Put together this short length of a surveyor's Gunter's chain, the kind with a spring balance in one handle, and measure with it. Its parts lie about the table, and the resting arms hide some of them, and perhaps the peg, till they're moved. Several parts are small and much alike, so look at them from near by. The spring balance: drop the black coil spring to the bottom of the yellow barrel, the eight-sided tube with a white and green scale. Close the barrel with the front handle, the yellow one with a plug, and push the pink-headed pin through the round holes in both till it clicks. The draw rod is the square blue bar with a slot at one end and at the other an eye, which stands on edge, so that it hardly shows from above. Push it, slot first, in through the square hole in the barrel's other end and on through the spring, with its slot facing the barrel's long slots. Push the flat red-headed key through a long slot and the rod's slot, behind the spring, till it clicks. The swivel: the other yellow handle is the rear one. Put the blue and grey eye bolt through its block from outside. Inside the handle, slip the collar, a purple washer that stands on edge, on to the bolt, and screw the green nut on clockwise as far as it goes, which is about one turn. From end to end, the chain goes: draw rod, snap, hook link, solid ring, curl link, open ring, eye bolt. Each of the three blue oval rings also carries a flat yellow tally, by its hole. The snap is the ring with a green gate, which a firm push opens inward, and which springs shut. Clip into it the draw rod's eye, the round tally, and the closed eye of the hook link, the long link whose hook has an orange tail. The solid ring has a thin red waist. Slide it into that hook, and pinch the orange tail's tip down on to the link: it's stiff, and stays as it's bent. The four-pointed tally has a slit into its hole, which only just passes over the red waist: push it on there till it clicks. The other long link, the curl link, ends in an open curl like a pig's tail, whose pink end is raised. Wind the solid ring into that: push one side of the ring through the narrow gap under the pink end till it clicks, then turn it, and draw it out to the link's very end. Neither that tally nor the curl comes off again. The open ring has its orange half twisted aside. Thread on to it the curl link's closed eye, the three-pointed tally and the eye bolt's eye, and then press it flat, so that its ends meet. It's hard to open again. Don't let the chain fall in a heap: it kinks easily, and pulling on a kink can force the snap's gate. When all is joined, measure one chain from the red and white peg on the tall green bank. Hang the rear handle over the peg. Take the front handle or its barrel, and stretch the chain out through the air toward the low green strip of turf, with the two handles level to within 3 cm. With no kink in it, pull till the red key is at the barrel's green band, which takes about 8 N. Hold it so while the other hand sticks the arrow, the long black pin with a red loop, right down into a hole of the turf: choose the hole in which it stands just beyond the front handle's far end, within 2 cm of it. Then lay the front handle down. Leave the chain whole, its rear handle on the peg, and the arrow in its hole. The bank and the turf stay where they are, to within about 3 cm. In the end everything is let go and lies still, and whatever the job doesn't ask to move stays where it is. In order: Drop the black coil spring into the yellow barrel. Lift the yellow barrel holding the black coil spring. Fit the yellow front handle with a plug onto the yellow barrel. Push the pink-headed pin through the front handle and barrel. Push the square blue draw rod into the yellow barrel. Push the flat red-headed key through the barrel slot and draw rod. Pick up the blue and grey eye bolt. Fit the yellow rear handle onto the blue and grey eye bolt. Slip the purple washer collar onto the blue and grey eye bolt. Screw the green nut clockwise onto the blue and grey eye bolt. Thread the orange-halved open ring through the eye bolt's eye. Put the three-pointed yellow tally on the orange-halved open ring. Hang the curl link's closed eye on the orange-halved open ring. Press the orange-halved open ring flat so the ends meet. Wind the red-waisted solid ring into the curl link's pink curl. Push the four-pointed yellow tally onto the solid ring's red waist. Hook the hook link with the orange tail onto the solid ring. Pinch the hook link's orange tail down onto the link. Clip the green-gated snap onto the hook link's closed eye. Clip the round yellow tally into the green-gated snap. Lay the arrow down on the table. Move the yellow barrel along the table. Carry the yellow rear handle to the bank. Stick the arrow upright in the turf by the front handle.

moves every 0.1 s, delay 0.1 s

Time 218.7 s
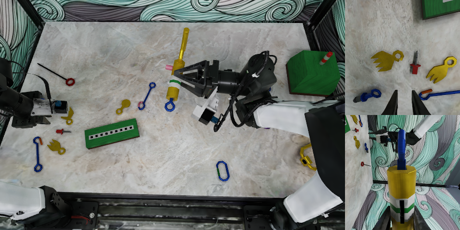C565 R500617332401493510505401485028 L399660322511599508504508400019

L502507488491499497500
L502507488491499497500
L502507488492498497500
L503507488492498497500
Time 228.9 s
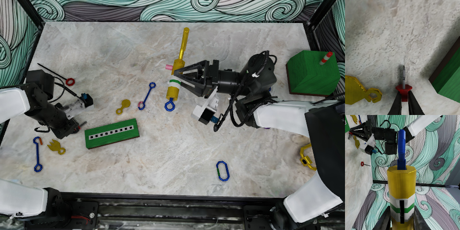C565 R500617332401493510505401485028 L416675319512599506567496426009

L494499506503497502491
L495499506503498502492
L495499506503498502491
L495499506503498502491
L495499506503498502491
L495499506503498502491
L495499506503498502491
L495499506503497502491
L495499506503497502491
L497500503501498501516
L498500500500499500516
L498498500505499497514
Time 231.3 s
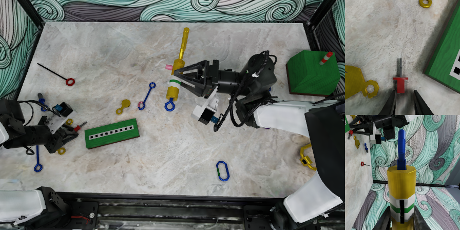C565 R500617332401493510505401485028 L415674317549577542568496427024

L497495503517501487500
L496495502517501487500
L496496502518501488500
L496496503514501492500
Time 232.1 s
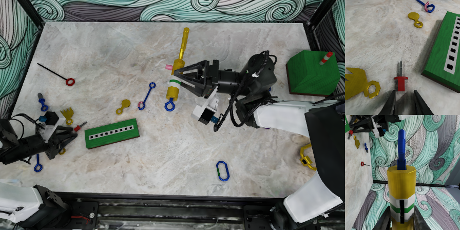C565 R500617332401493510505401485028 L415674317561558553567498426024

L496496502
L495496502
L495496502
L495496502
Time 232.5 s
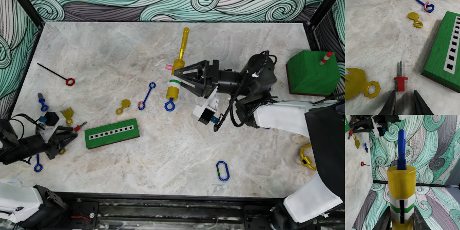C565 R500617332401493510505401485028 L415674317561558554567499426024

L495496502
L495496502
L496496502
L497496502
L498496502
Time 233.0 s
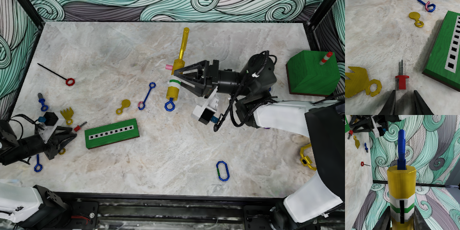C565 R500617332401493510505401485028 L414674317560558554568499426024

L498496503
L498496502
L498496503
L498496503
L498496503
L499496503
L498496503
L499496502
L501497504
L503498506
L505499507
L507500508
L508501508
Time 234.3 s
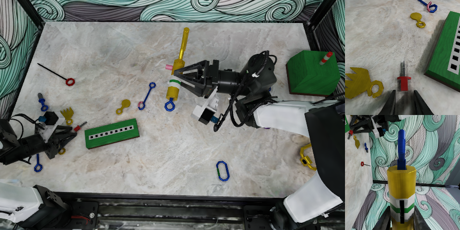C565 R500617332401493510505401485028 L415674318560557556568500427024

L506501506
L503501504
L501501502
hold
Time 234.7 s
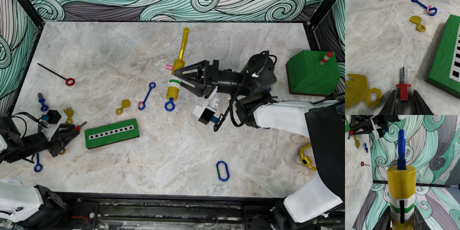C565 R500617332401493510505401485028 L416674319561556556568500427024

hold
hold
hold
hold
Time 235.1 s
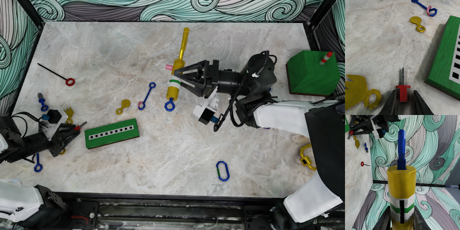C565 R500617332401493510505401485028 L417674319561556556568499427024

L499502500
L499502500
L499502500
L499502500
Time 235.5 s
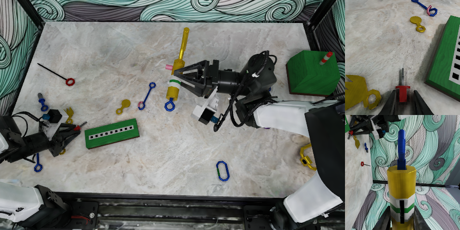C565 R500617332401493510505401485028 L417674320561557556568499427024

L499502499
L499502499
L499502499499499501475
L499502499499499501475
L499502499499499501490
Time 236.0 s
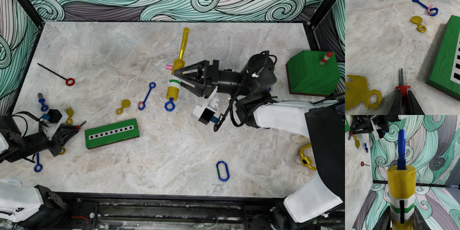C565 R500617332401493510505401485028 L416674320560557556569500427009

L499501499499500501492
L499501499499500501492
L499502499499500501492
R495510496498499498490 L499492500
R489521492496499497490 L500482500500501501492
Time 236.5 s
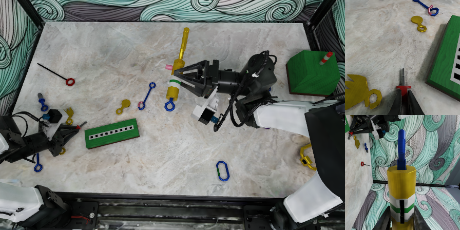C565 R500617332401493510505401485028 L416674320560557556569500427009

R490520492496499497490 L506474505506505505492
R494518495496500497490 L511470511511509508492
R500512499497501498490 L516474515515512510492
R502509500 L516478517518513511492
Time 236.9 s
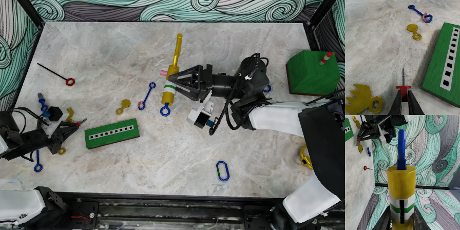C565 R497620330400495508504401487028 L420666321560557556563509423009

R502508499 L516480519520513512491
R502508499 L516480520522513513492
R502508499 L518480519523514513492
R502508499 L518479520524513512491
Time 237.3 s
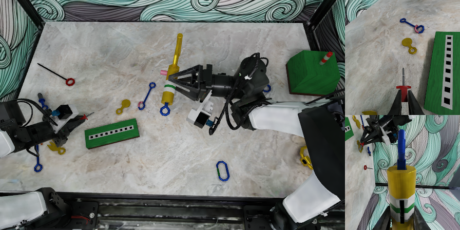C565 R497620330400495509504401487028 L428660326564552557547532418009

R502508499 L518478520525513512491
R502508499 L519476519526513512491
R502506499 L520474519527513511491
R501503500 L521473519528513511491
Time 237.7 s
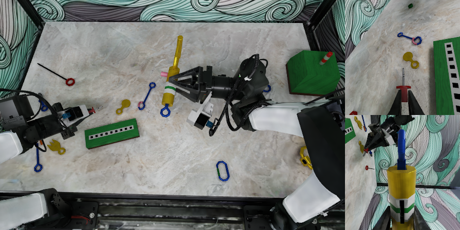C565 R497622330400496509503401489028 L436655329568545558532553421009

L522473518528513510491
L523472517528513510491
L524470516529512509491
L524469515529512508491
